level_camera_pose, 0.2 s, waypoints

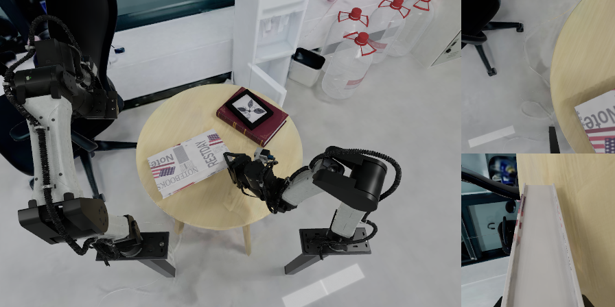R 10 820 436, -59 33 73, 19 94 -28, 40. L -336 598 461, -5 89 46, 100 3 6, 94. Camera 899, 2 87 49, 100 -2 0
R503705359441533573519594472040 L416649365495589546600503506094

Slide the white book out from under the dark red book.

R504708360443528577513596475000 L418647363500587549600499501094
